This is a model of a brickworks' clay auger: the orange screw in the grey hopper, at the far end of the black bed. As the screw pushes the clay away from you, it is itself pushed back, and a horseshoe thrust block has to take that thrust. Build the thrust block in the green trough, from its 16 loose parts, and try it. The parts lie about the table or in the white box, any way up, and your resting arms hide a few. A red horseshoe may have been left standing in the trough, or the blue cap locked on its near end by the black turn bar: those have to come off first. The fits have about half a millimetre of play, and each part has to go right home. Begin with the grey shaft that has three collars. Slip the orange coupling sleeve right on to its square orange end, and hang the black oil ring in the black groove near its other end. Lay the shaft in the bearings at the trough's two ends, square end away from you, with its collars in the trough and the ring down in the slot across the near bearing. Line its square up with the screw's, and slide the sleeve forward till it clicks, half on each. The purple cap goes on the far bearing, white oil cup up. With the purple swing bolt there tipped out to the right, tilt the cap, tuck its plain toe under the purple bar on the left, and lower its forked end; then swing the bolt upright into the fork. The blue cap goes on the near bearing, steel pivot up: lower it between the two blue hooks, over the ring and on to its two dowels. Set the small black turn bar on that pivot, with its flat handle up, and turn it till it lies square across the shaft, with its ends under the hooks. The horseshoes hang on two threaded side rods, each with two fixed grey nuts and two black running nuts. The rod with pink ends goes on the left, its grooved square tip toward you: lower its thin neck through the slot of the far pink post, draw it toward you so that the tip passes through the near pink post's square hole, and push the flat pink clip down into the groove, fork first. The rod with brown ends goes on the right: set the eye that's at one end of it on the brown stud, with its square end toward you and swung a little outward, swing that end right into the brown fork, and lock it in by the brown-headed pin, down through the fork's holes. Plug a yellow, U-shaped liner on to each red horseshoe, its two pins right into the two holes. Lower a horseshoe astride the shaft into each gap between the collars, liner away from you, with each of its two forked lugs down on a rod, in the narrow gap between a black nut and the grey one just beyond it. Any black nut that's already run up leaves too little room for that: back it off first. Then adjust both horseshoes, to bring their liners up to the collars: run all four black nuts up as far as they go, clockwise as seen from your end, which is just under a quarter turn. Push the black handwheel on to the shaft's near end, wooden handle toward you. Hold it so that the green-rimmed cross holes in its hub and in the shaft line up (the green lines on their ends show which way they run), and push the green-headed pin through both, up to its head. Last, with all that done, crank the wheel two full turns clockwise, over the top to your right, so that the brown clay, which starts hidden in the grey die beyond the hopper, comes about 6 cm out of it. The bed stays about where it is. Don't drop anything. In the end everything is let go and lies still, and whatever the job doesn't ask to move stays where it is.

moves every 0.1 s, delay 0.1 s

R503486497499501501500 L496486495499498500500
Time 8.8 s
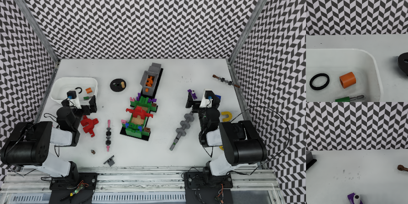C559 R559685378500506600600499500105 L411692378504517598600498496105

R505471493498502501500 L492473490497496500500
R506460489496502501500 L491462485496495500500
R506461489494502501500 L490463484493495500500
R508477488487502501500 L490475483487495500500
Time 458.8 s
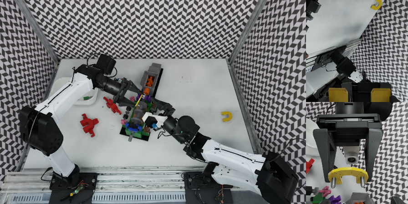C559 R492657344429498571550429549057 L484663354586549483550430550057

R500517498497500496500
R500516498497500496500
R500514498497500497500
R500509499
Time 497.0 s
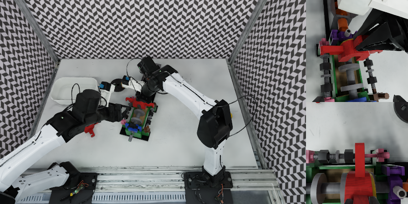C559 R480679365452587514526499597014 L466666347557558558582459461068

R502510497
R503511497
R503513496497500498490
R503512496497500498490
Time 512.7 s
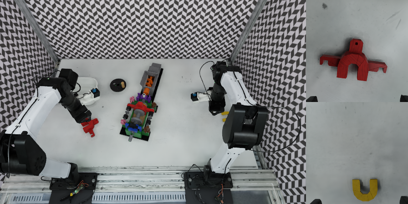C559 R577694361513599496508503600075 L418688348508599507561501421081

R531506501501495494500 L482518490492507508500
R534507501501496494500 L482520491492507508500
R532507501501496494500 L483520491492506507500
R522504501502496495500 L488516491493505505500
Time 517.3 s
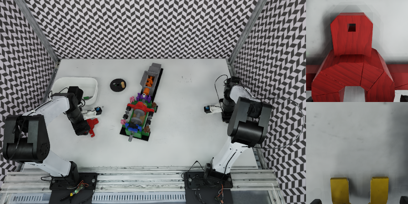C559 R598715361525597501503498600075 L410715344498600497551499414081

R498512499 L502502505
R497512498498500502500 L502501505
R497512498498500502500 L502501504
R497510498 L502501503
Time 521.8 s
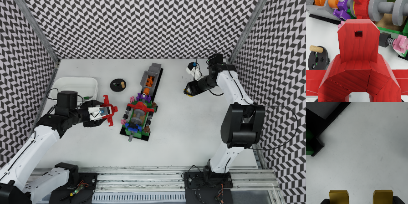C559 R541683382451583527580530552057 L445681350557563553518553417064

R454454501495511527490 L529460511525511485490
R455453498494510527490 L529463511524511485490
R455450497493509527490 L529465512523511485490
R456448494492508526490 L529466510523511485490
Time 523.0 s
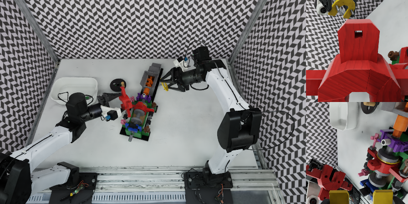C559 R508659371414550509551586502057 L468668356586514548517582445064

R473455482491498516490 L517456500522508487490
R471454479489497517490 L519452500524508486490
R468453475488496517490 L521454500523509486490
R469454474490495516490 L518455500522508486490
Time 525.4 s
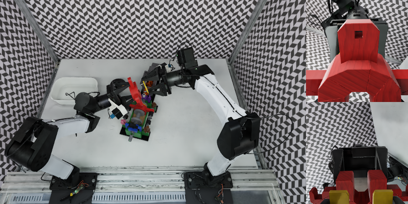C559 R489647360405531495532592477057 L480650358593476529531592478064

L500501502
hold
hold
hold
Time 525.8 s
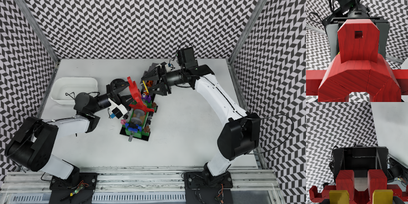C559 R489647361405531496531592477057 L480650358592475530532592478064

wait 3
R499499497501501499490
R498498495503502499490
R498497495503502499490
R496497494
R495498496
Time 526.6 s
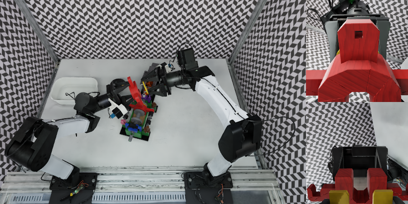C559 R489646359405532497532593480057 L480650359592476530532592478064

R494503497
R493505497498500500490
R494504498
R496502499
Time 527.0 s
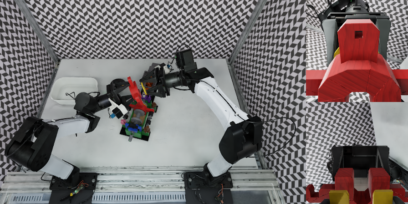C559 R487647358405532497532592479057 L480650359592476530532592477064

R497502500
R498502500
R498502500
R498502500
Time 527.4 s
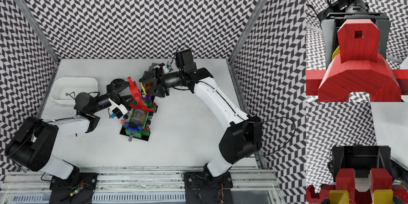C559 R487647358405532497532592479057 L480650359592476530531592478064

R499502500
hold
hold
hold
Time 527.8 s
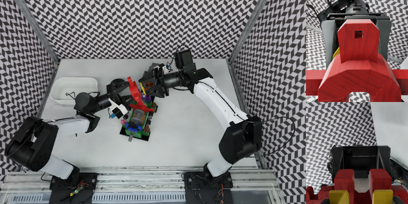C559 R487647358405532497532592478057 L480650359592476530531592478064

hold
R500501500
R499502500
R499502499
R499502499
hold
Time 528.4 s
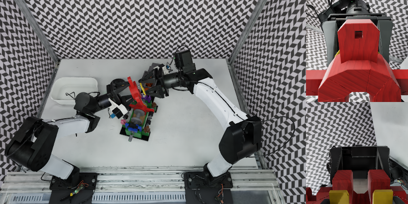C559 R486648358405532497532592478057 L480650359592476530531592478064

hold
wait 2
R499500499
R498500499
R497500499
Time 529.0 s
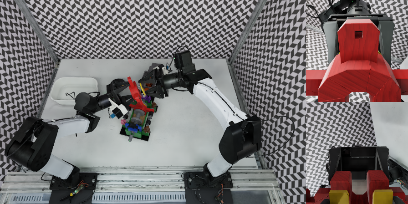C559 R486649358405532497532592478057 L480650359592476530531592478064

R496499499
R496500499
R496500499
R497500498
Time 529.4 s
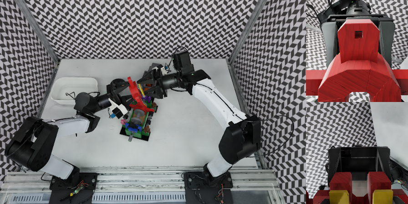C559 R485649358405532497532592478057 L480650359592476530531592478064

R497500499
R497500499
R497500498
R497500498
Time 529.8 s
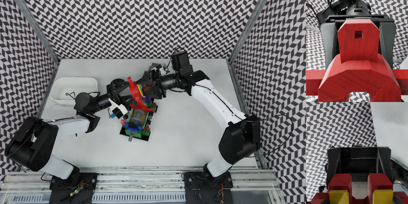C559 R484649357405532497532592478057 L480650359592476530531592477064

R496500498
R495500498
R494500497
R494501497
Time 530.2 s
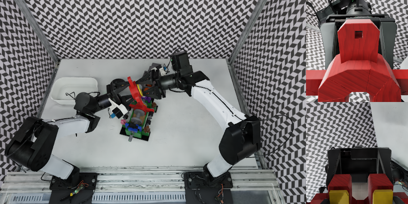C559 R483649358405532498532592478057 L479650359592476531532592478064

R495501496
R495501496
R495501496
R495501496
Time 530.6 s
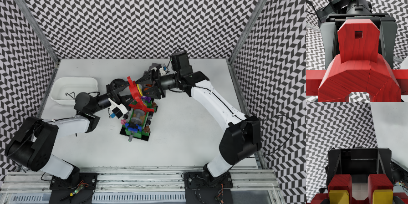C559 R483649358405532499532592478057 L479650359592476531532592478064

R496501496
R496501496
R496501496
R496501496500499500514
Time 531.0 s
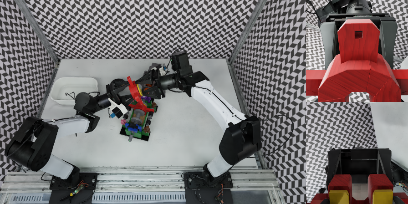C559 R483649358405532499532592478057 L479650359592476531532592478064

R496501496500499500509
R496501496500498500507
R496499495 L501500498
R497500495
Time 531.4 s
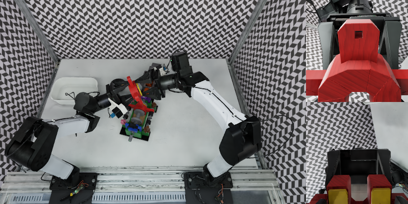C559 R483649358405532500532592478065 L479650359592476531532592478064

R497500495
R497500495
R498500497
R500500498499499500500
R502499499
R504498500
R507497500
R510496500
R510496500
R511494499
R511493497
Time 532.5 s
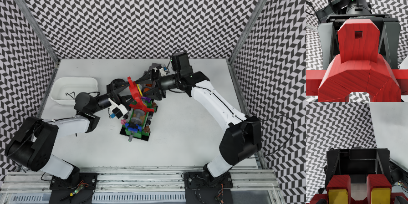C559 R484650358406533498532592478065 L480650359592476530531592477064

R511492497
R510492498 L499499501
R509492499 L498499502
R508494500 L498499502
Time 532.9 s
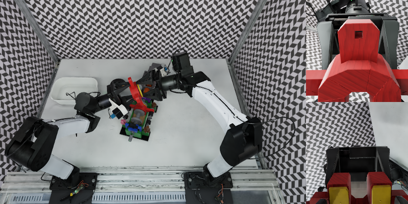C559 R484649357406533498533592478065 L480651358593476530531592477064

R508494501 L498499502
R508494501 L498499502
R506494500 L499499501
R505494501
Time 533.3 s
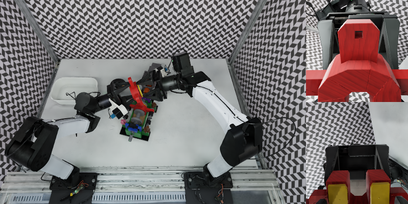C559 R485649356406533497533592477065 L480651358593476530531592477064

R503495501
R501496501
R500497501
R500498501
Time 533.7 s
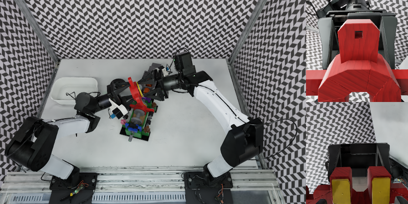C559 R486648356405532497532592478065 L480651358593476530531592477064

hold
hold
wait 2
R500500501500501500471
R500500501500501500471
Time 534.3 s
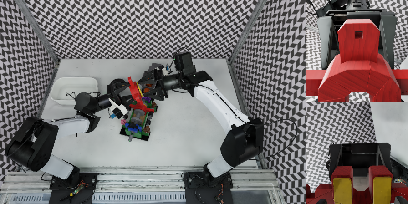C559 R486648356405532497532592478044 L480650358592476530531592477064

R500500501500501500485
hold
hold
hold
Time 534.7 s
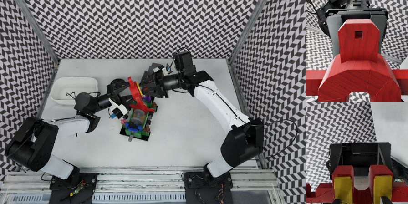C559 R486647356405532498532592478036 L480650358592476530531592477064

hold
hold
R499502500
R497504499
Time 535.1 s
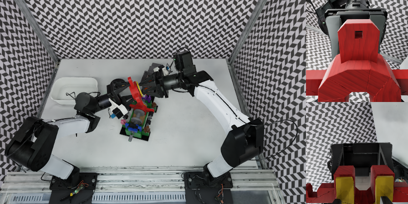C559 R486647356405532498531592478036 L480650358592476530531592477064

R496505498
R495506498
R495506498
R494506497
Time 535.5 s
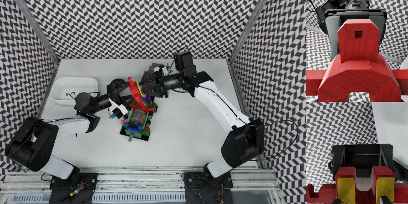C559 R486647357405531499531593478036 L480650358592476530531592477064

R494506496
R495506497
R497505497
R497505497
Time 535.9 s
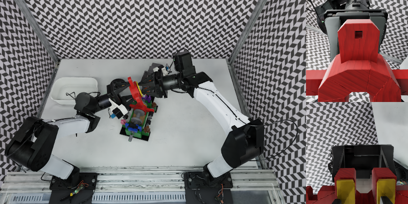C559 R485647357405531500531593478036 L480650358592476530531592477064

R497505497
R497505497
R498505498
R499503499
R499503499
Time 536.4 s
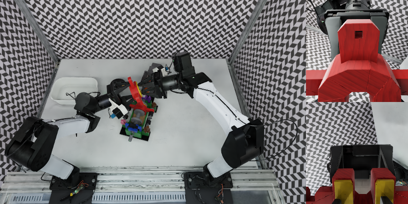C559 R485648356405532500531592478036 L480650358592476530531592477064

R499503499
R499502499
R499502499
R499502499
R499502499
R499502499
R499502499
R499502499
R499502499
R499502499
R499502499
R499502499
R499502499
R499502499
R499501499
R499502499
R510498502499499500500 L499503502494498497490
R521495506498498501500 L497507503489496493490
R525490508503498498500 L498507504485495490490
R526482513509499496500 L499508503483495489490
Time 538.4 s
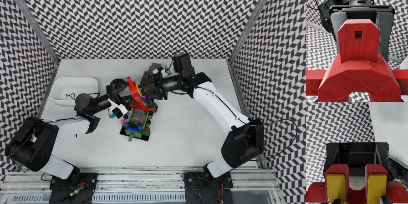C559 R488649356406535497534591478036 L479651358590473535537588472064

R518475508517497494500 L500508504483496489490
R510474501521495492500 L500510505482496489490
R508479500522495489500 L500511506481496489490
R507484502523496488500 L500513506481496489490
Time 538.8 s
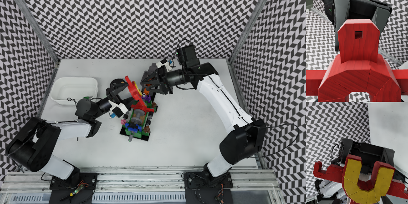C559 R490640356409541499541591499036 L479650358585469542548579462064

R506488502523496487500 L500514506481496489490
R507490503524496486500 L500514507481496489490
R507490504524497486500 L500514506481496489490
R507490505525497487500 L499513506481496489490
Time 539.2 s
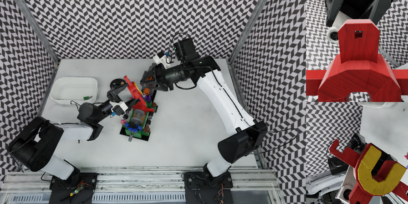C559 R489637354413549502549585519036 L479652359581467549556569453064

R508488504526497487500 L499513505482496488490
R508486504527497487500 L499511505482496488490
R508482503528498488500 L499511504482496488490
R509481502529498489500 L499510504482497489490
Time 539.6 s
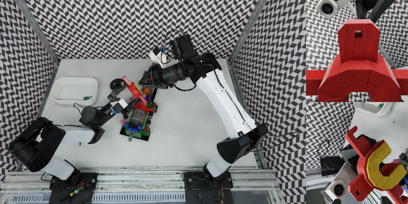C559 R488634352420559510556569545036 L479653359575466558566552445064

R509482503529498489500 L498510504483497489490
R510478504531499490500 L498508503483497489490
R509478506531498491500 L498509503483497489490
R509482507531499491500 L498509502483497489490
